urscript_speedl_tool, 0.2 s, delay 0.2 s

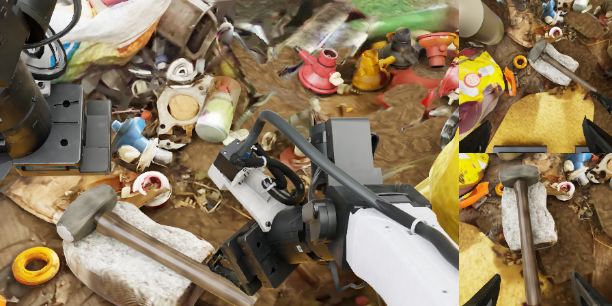R 44 567 447, -55 72 43, 63 2 78, 72. L -145 387 391, -2 88 48, 100 -1 7, 92. Camera 735, 4 69 73, 100 -6 0

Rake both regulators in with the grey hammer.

speedl(in_tool([-0.002, -0.010, 0.031, 0.08, 0.04, -0.09]), a=5) # right
rq_move(72) # right
speedl(in_tool([0.000, 0.000, 0.000, 0.00, 0.00, 0.00]), a=5) # left
rq_move(0) # left
